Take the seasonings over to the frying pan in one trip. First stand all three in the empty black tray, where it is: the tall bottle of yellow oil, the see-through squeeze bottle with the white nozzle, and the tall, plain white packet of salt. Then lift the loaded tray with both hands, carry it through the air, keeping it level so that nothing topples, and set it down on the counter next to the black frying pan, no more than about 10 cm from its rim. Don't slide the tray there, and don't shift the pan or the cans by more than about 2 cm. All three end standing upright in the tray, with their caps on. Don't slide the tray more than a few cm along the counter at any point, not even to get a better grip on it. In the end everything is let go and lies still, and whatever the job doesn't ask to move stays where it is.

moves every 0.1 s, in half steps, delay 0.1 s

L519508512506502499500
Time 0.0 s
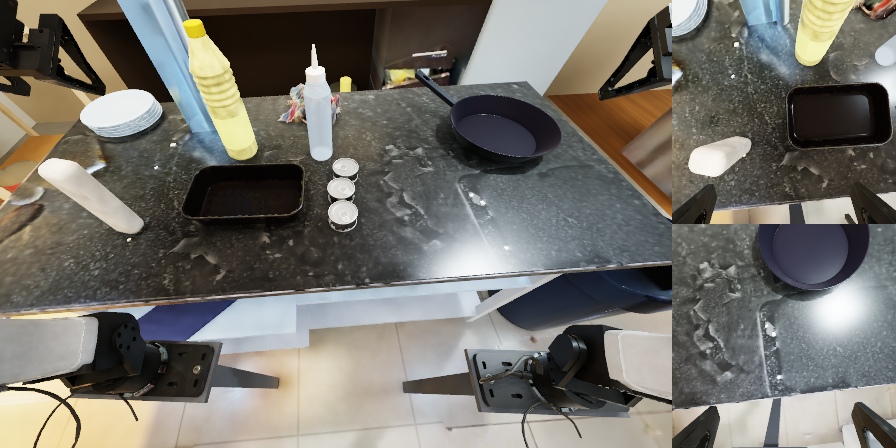C556 R592539323500588547600501498094 L414538328500588548600501498095

L540518524510504497500
L560524537519508496500
L565518545527508493500
L563510551533504494500
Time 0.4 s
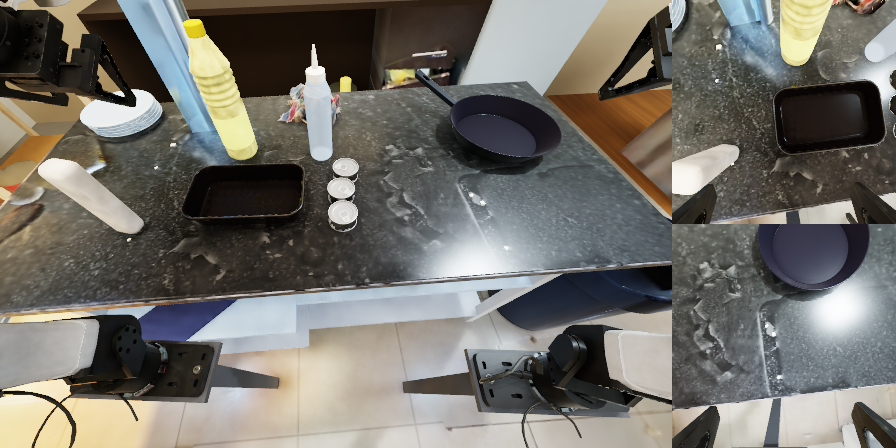C556 R592539323500588547600501498094 L423545331505587550600499491095

L562504557539504492500
L566504561541506490500
L560500561541504488500
L562498563543506489500
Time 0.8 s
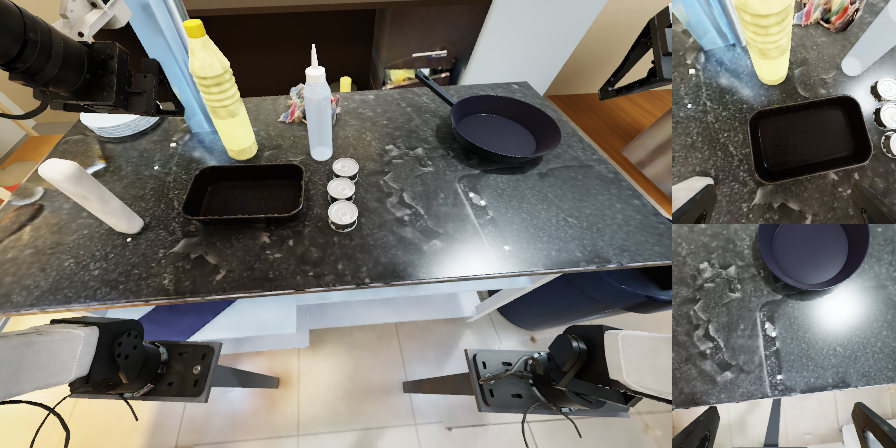C556 R592539323500588547600501498094 L433551336511580559599498485095

L563494565548508487500
L556490558545506489500
L558486561548508487500
L564482563550508485500
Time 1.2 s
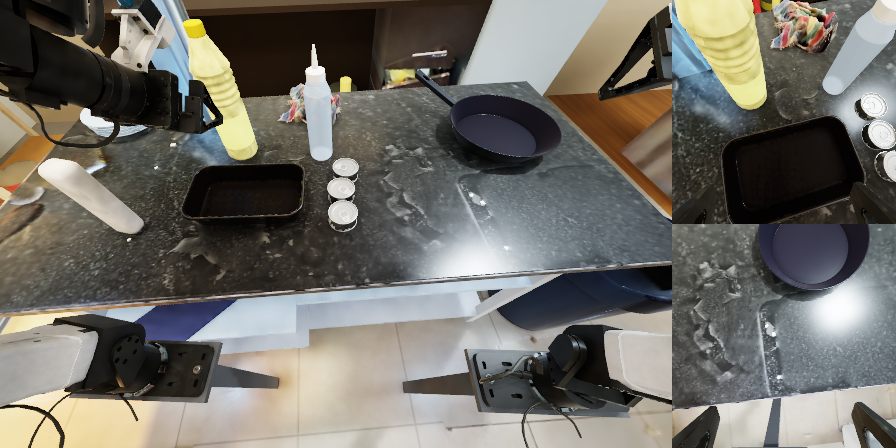C556 R592539323500588547600501498094 L444558343519569570597497477095

L556480556546508487500
L560480557546508485500
L564482561548508485500
L560488557544508487500
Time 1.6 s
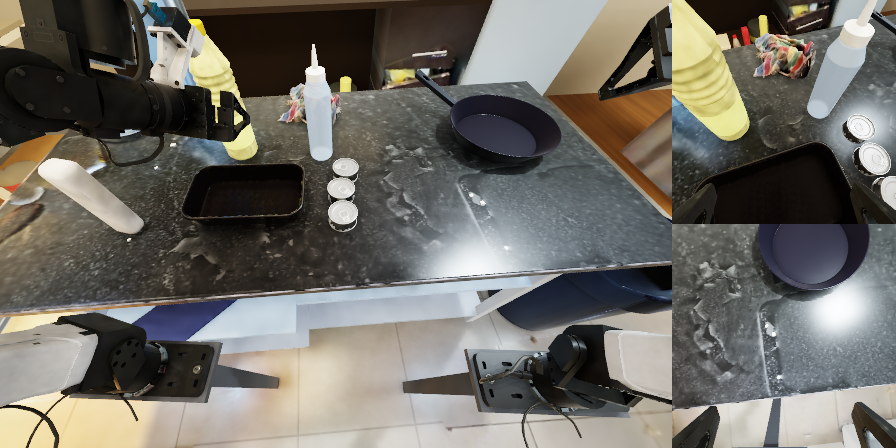C556 R592539323500588547600501498094 L453561349527555579595497470095

L564492557542510486500
L566484559546510485500
L566482557546510485500
L566484555544510485500
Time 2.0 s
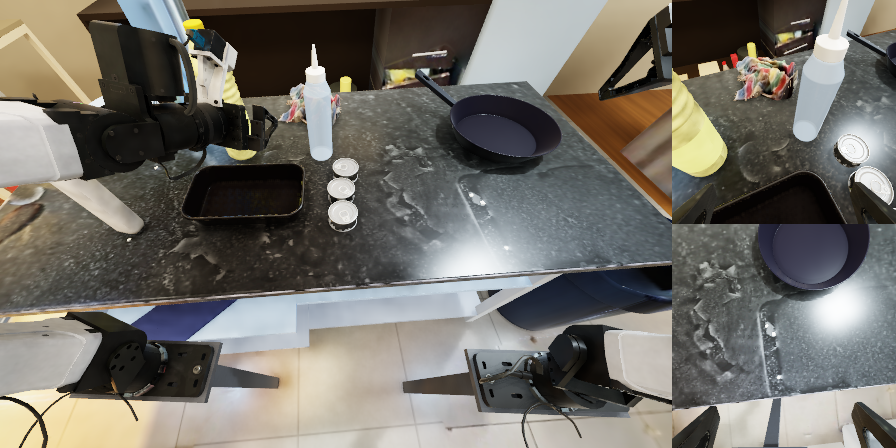C556 R592539323500588547600501498094 L462567355534545583593497464095

L561478553542508486500
L557472548540506486500
L548470539536506488500
L533468530529504491500
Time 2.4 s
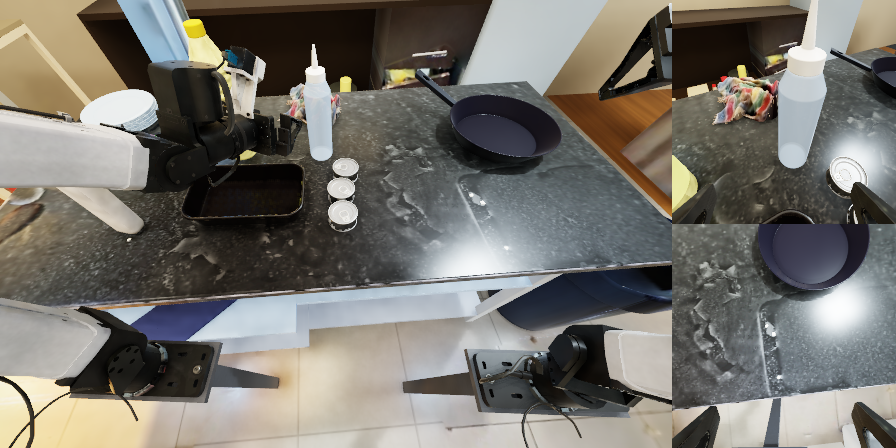C556 R592539323500588547600501498094 L473571362541531586591498458095

L525472525525502493500
L522476520521502494500
L522482520519502496500
L520484518515502496500
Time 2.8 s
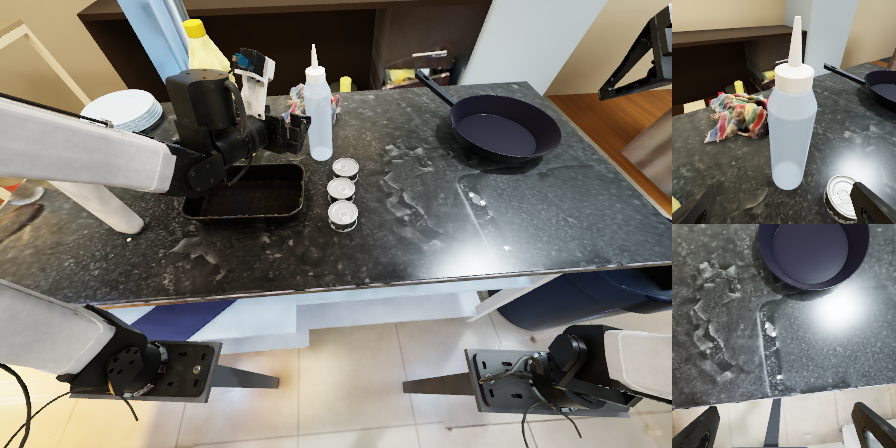C556 R592539323500588547600501498094 L476570364542524587590499457095

L520480518515502496500
L520478518515502496500
L520476520515502496500
L518474520515500496500
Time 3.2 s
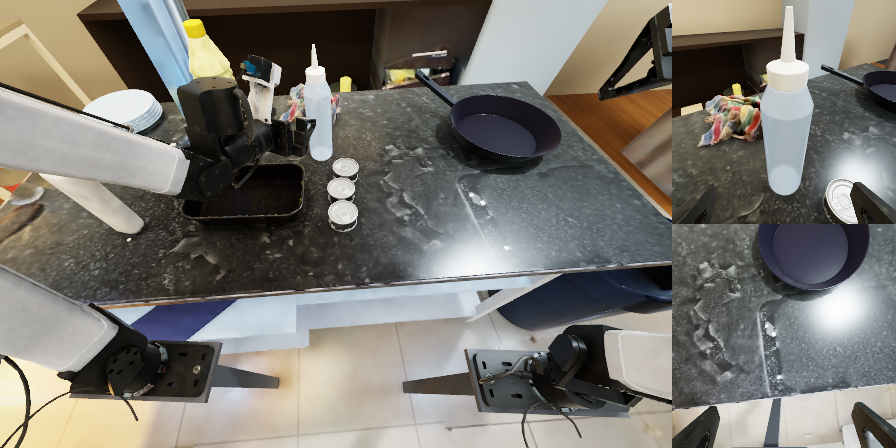C556 R592539323500588547600501498094 L478572366543522587590499456095

L514470518513500495500
L511468513513500495500
L507468513510500497500
L507470513510500497500
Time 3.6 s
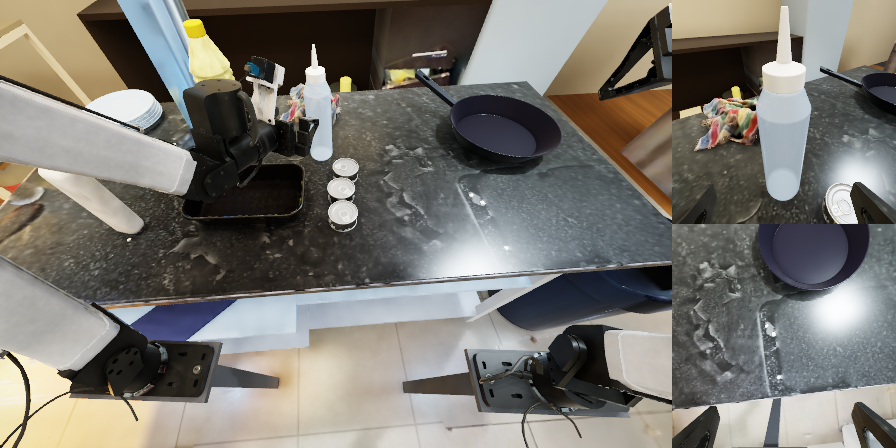C556 R592539323500588547600501498094 L479572366544521587589500455095

L507472511510500497500
L505478509508500497500
L504490504
L502498502
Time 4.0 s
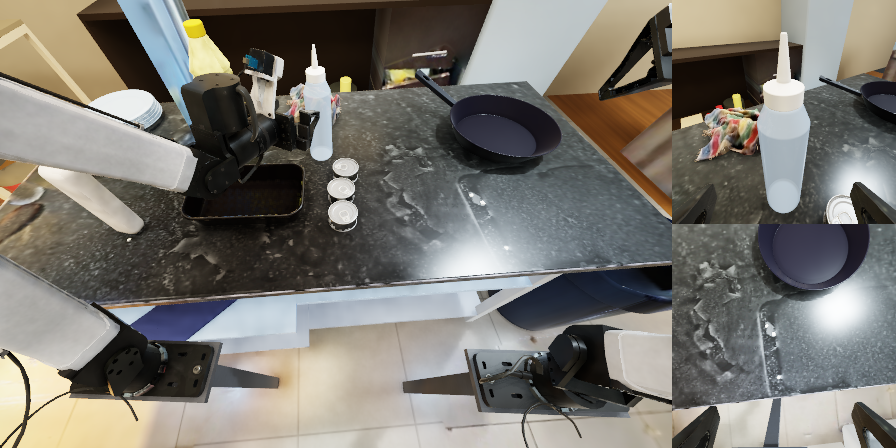C556 R592539323500588547600501498094 L479569368544516588589500455095

hold
hold
hold
L510510517
L518520534
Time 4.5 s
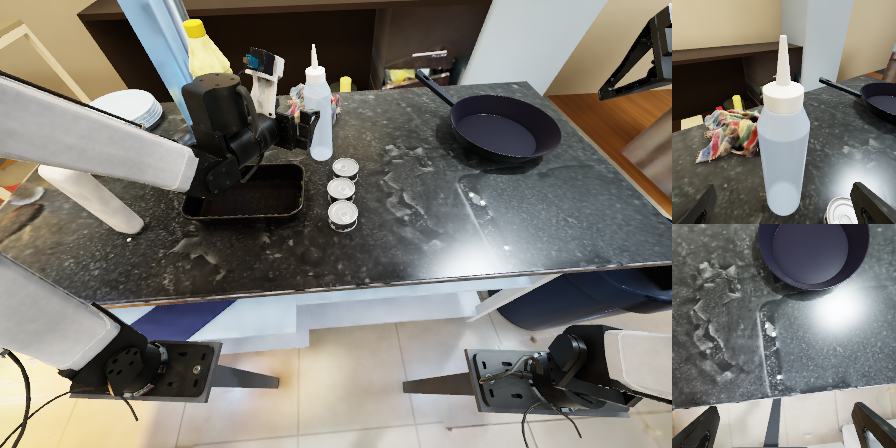C556 R592539323500588547600501498094 L480569368544516588589500455095

L528528553
L530528558
L522514543
L518502536
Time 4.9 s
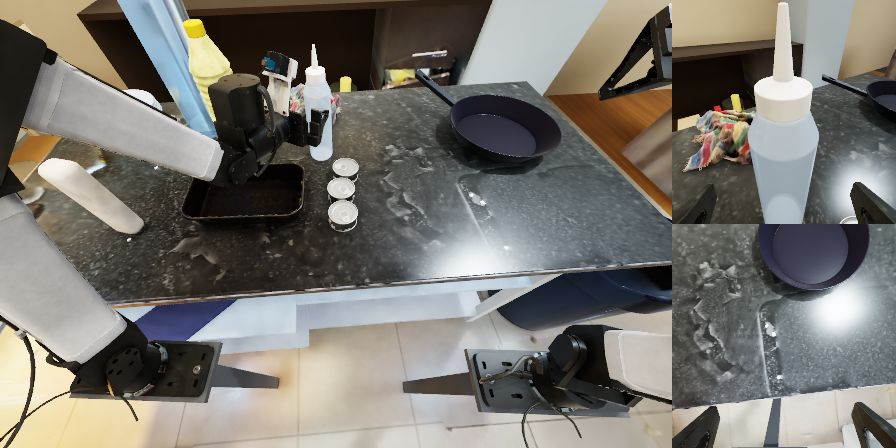C556 R592539323500588547600501498094 L484574377544517588589500455095

L517496532
L516500534
L512510523
L508518517494500503500
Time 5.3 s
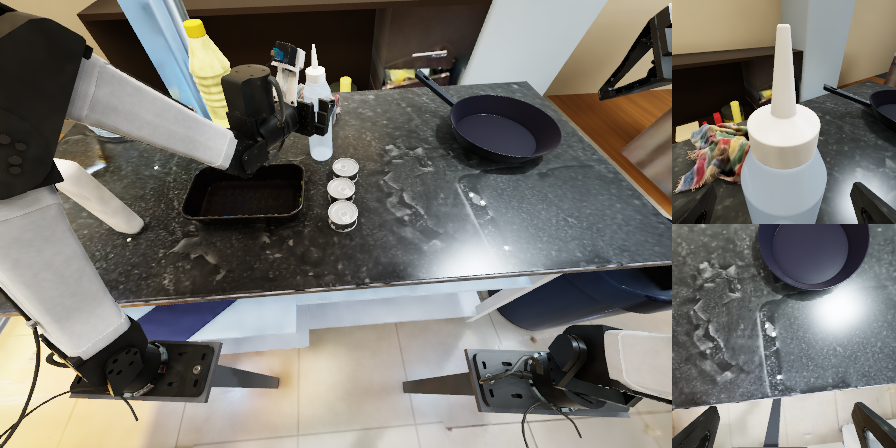C556 R592539323500588547600501498094 L488571383544513589589500455095

L508522515494500503500
L508520517494500503500
L508522515492500503500
L507520513491500505500
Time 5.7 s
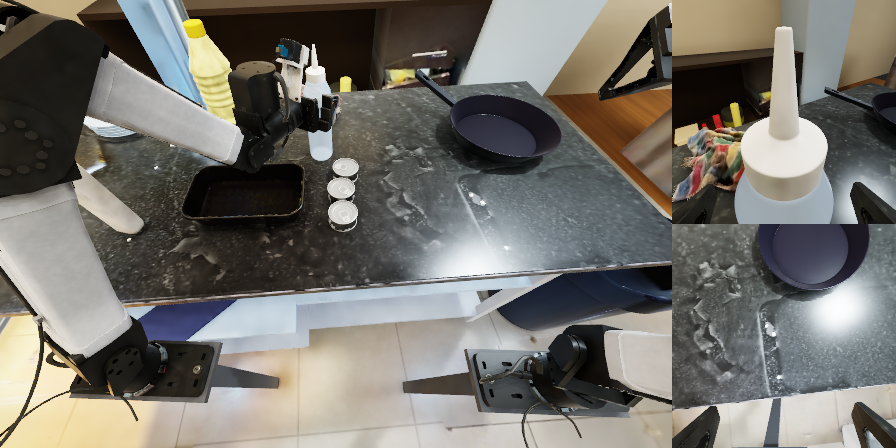C556 R592539323500588547600501498094 L489571386544513589589500455095

L507520513492500503500
L505522511494500503500
L504524504492500503500
L500524500492500503500
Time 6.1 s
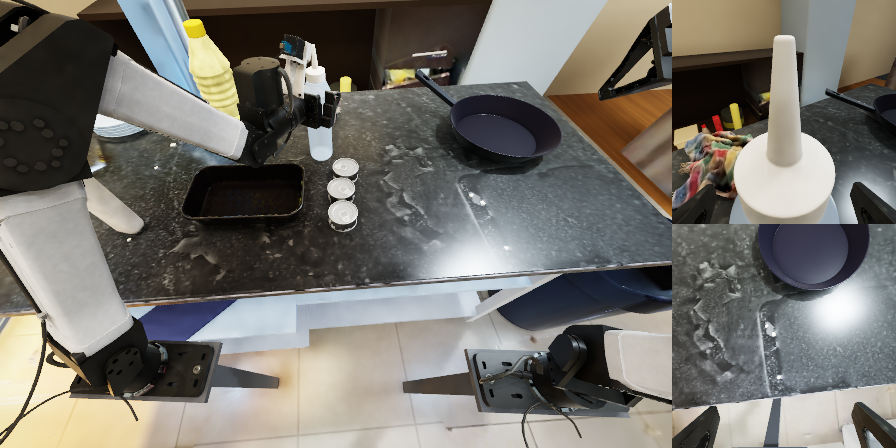C556 R592539323500588547600501498094 L490571388544513589589500455095

L500520498494500503500
L500516500494500503500
L500516500494500503500
L500516500494500503500
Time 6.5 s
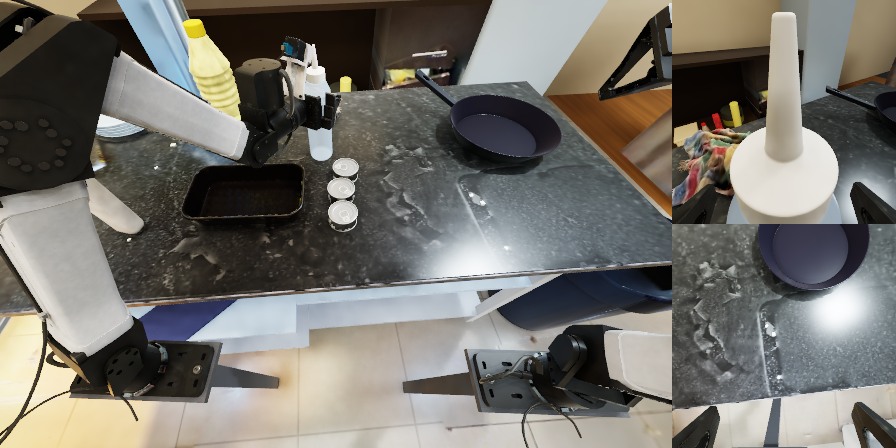C556 R592539323500588547600501498094 L490572388544514588589500455095

L498512498
L498510500
L500504500
hold
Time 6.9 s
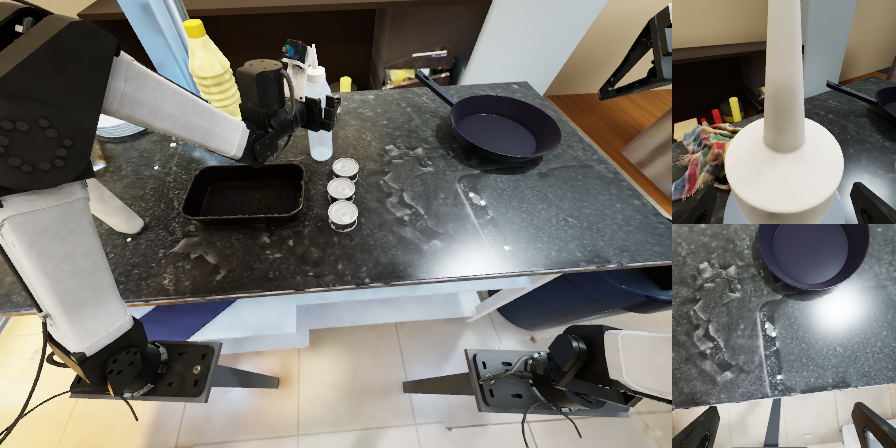C556 R592539323500588547600501498094 L490574388544517588589500455095

hold
hold
hold
L500498500502500498460
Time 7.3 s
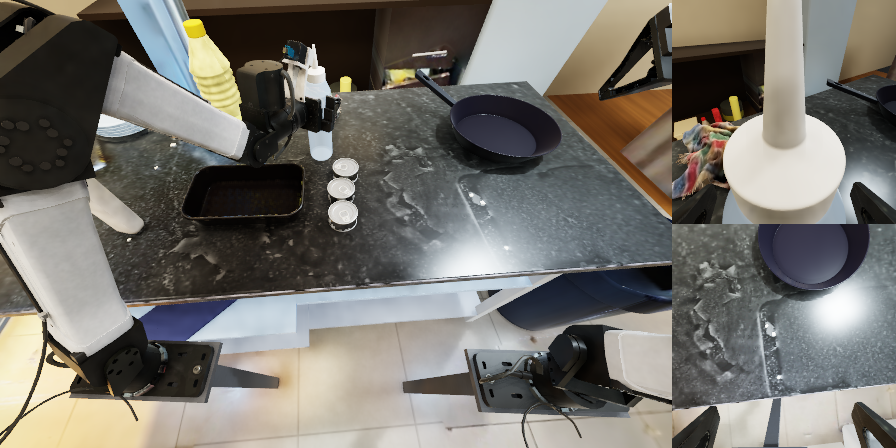C556 R592539323500588547600501498094 L490574388544517588589500455095

L500498500502500498460
L500498500502500498460
L500498500502500498460
L500498500502500500460
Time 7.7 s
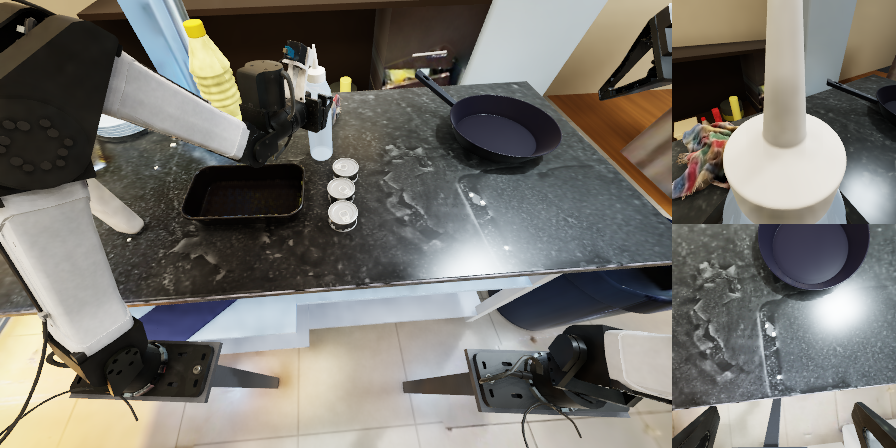C556 R592539323500588547600501498094 L490574388544517588589500455057

L500498500502500500460
L500498500500500500460
L498476500
L500456500
L500424500
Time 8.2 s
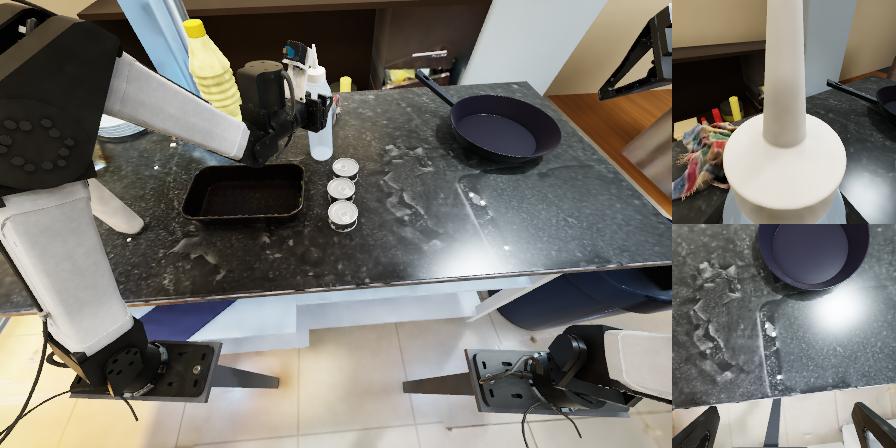C556 R592539323500588547600501498094 L490574388544517588589500455057

L498392498
L497374494
L497368494506500497490
L497404492506500497490
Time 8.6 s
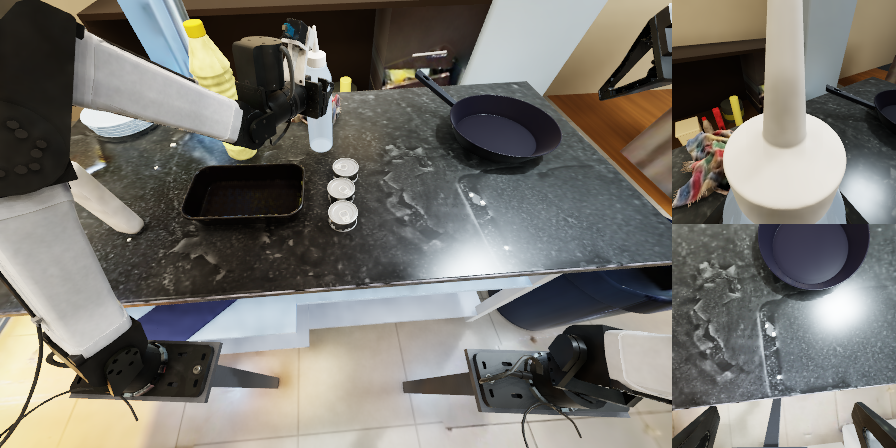C556 R592539323500588547600501498094 L491562389544517588589500455057

L495446491
L495474491
L495478491
L495472491
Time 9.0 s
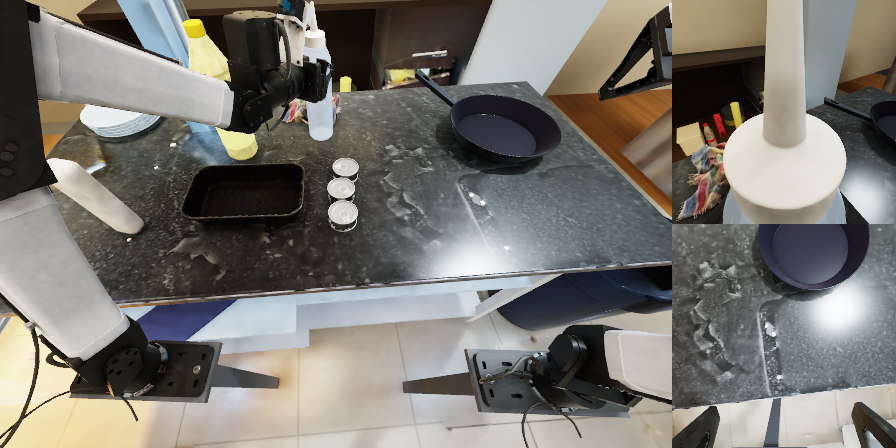C556 R592539323500588547600501498094 L491559389544518588589500455057

L497470492
L497468494
L497468494
L498476496
